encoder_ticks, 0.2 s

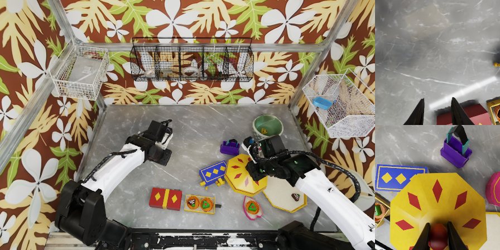R joints 23 63 55 -52 -2 -4, 245 -186 170, 43 23 -87, 47 -88 0, 20. L joints -24 84 64 -46 1 1, 312 165 134, 36 -17 -92, -42 -91 0, 34. Camera -117 59 888, 63 0 -78, 0 -100 0
2309,2761,2671,1455,2021,1997,20,1780,3009,2781,1525,2057,2058,34

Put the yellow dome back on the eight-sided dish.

2040,2679,2628,1365,1874,1738,14,1780,3009,2781,1525,2057,2058,35
